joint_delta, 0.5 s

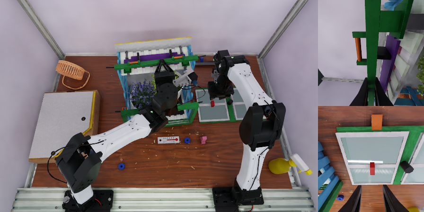R joints 6 126 111 -78 -1 5, 415 -256 88, -3 0 -100, 2 -100 0, 38. L joints -50 109 82 31 -56 91, 442 -5 314, 100 10 2, 3 -3 -100, 12. Camera 9 11 875, 42 0 -91, -2 -100 -1

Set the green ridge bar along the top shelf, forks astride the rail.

R500500500500500500499 L501500492484502496488
